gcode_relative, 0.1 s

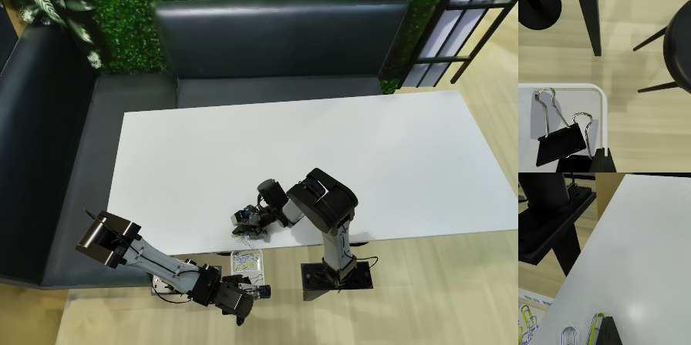R 146 79 12, -30 87 -39, 95 32 -1, 0. L -48 48 -14, 2 -41 -91, -100 -4 0, 2. Camera -134 -10 965, 46 1 -89, -2 -100 -2

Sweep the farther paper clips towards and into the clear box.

T1 G91 G1 X-0.4 Y0.2 Z0.0
T2 G91 G1 X-4.1 Y-10.3 Z4.2 A-0.1 B0.2 C0.0 S0.0
